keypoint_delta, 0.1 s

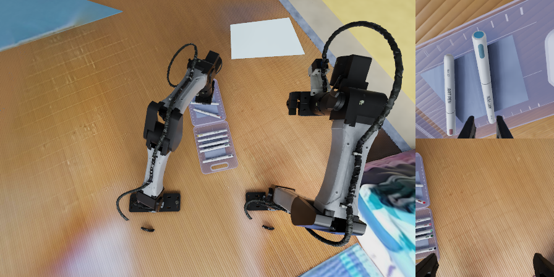R 292 578 296, 0 88 47, 100 -1 1, 93. L -10 823 438, 4 100 8, 16 -9 98, 22. Camera 878, 0 95 30, 100 0 0

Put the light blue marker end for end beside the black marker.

R500500500 L497507506494502497499499487
